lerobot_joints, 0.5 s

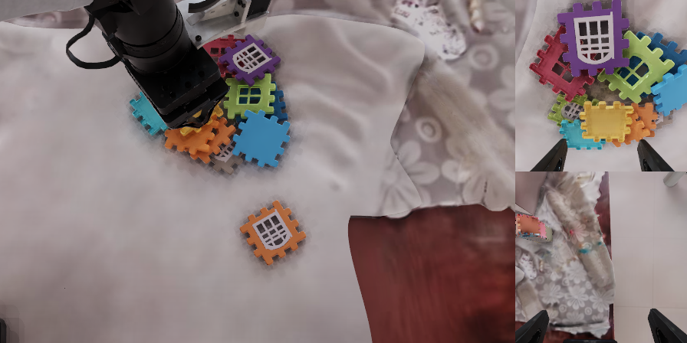R joints -12 76 98 -85 -7 -11, 270 -438 310, 45 2 -89, 1 -100 -2, 95. L joints -51 113 81 -57 1 9, 229 110 51, 0 -3 -100, -87 -49 1, 67. Camera -118 13 711, 36 4 -93, -11 -99 -9
{"right_j1.pos": -12.2, "right_j2.pos": 76.4, "right_j3.pos": 97.7, "right_j4.pos": -85.1, "right_j5.pos": -6.9, "right_j6.pos": -11.4, "right_grip.pos": 100, "left_j1.pos": -51.0, "left_j2.pos": 113.1, "left_j3.pos": 81.5, "left_j4.pos": -57.2, "left_j5.pos": 1.2, "left_j6.pos": 9.5, "left_grip.pos": 71}

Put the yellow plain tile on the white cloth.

{"right_j1.pos": -12.2, "right_j2.pos": 76.4, "right_j3.pos": 97.7, "right_j4.pos": -85.1, "right_j5.pos": -6.9, "right_j6.pos": -11.4, "right_grip.pos": 100, "left_j1.pos": -51.0, "left_j2.pos": 115.1, "left_j3.pos": 79.9, "left_j4.pos": -55.8, "left_j5.pos": 2.1, "left_j6.pos": 9.0, "left_grip.pos": 72}
